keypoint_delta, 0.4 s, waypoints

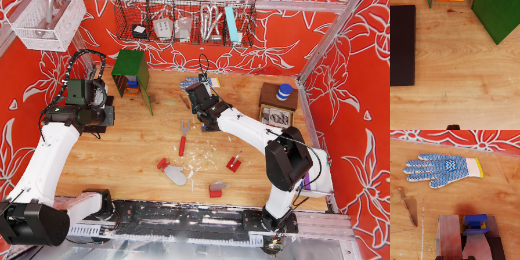R 58 679 544, 5 58 81, 99 -12 2, 19. L -299 640 431, 2 82 58, 100 0 -4, 0. Camera 857, 2 86 50, 100 -2 0

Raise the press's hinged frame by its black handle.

R469505497514500501503492504 L500501500500499500500499500
